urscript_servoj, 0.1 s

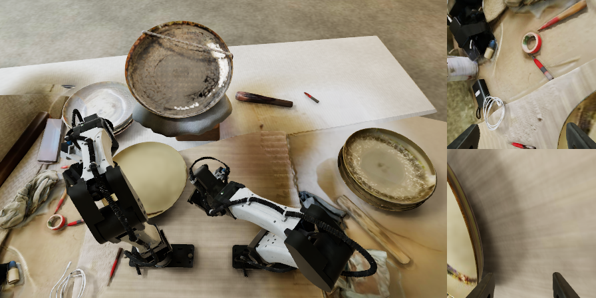R joints 50 65 30 -23 -4 74, 166 52 57, 28 44 -85, -32 -79 -51, 51. L joints 31 87 69 -71 -45 -27, 163 395 167, -36 62 -70, 71 -31 -63, 75. Camera -142 -46 858, 54 2 -84, 2 -100 -1
servoj([0.8660, 1.1388, 0.5231, -0.4076, -0.0682, 1.2991]) # right
rq_move(116) # right
servoj([0.5335, 1.5194, 1.1957, -1.2418, -0.7922, -0.4721]) # left
rq_move(51) # left

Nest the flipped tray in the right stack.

servoj([0.9277, 1.1402, 0.5185, -0.2954, -0.0287, 1.4438]) # right
rq_move(119) # right
servoj([0.5332, 1.5291, 1.2085, -1.2561, -0.8897, -0.4827]) # left
